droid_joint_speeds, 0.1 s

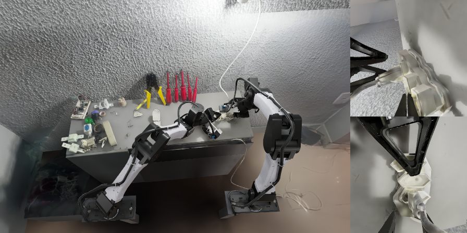R joints -3 115 85 -48 -17 -96, 426 -283 65, 22 28 -93, 97 6 25, 32. L joints -46 150 104 27 21 107, 433 -219 43, 36 -88 -31, 5 35 -94, 0. Camera -113 31 996, 50 -2 -87, -5 -100 -1

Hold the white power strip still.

[0.02, 0.42, 0.65, -0.67, 0.02, -0.19, 0.65, -0.01, -0.01, 0.02, -0.05, -0.01, 0.03, 1.00]
